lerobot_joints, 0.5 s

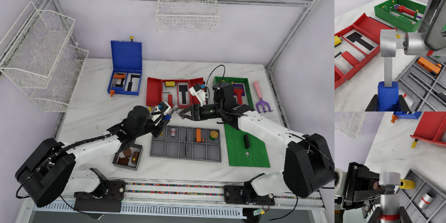R joints 27 86 52 -9 -45 26, 284 -23 172, 14 87 -48, 45 -49 -75, 22. L joints -38 76 30 16 9 6, 279 48 127, 57 -66 -49, -76 -65 0, 22. Camera -110 45 853, 51 0 -86, 3 -100 2
{"right_j1.pos": 27.1, "right_j2.pos": 85.6, "right_j3.pos": 52.2, "right_j4.pos": -8.9, "right_j5.pos": -44.9, "right_j6.pos": 25.7, "right_grip.pos": 23, "left_j1.pos": -37.6, "left_j2.pos": 75.8, "left_j3.pos": 29.7, "left_j4.pos": 16.1, "left_j5.pos": 9.2, "left_j6.pos": 5.6, "left_grip.pos": 23}

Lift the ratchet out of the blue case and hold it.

{"right_j1.pos": 27.2, "right_j2.pos": 89.9, "right_j3.pos": 58.0, "right_j4.pos": -12.8, "right_j5.pos": -46.5, "right_j6.pos": 24.1, "right_grip.pos": 0, "left_j1.pos": -37.5, "left_j2.pos": 75.9, "left_j3.pos": 29.9, "left_j4.pos": 15.8, "left_j5.pos": 8.9, "left_j6.pos": 5.3, "left_grip.pos": 0}
